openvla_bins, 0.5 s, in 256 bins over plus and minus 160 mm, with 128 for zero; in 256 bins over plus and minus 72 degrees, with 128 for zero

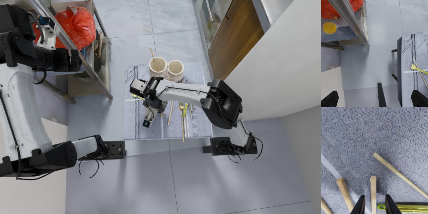R -23 5 820, 1 29 96, -92 -37 11, 28. L -325 -153 563, -3 -17 98, 100 -1 3, 95. Camera 804, 1 -30 -96

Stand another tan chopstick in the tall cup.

128 129 131 128 128 128 78 128 128 128 128 128 128 255
